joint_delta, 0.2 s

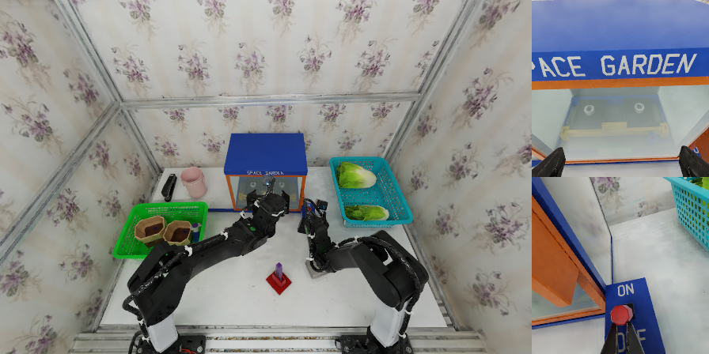R joints 30 109 39 45 28 27, 424 -154 77, 93 -2 -36, -11 -96 -24, 7. L joints -47 107 74 7 -40 -16, 430 5 209, 95 -5 -32, -6 -100 -1, 95. Camera -60 -4 860, 66 2 -75, 0 -100 -3

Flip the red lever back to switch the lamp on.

R484526538491485488499 L500500500500500500501
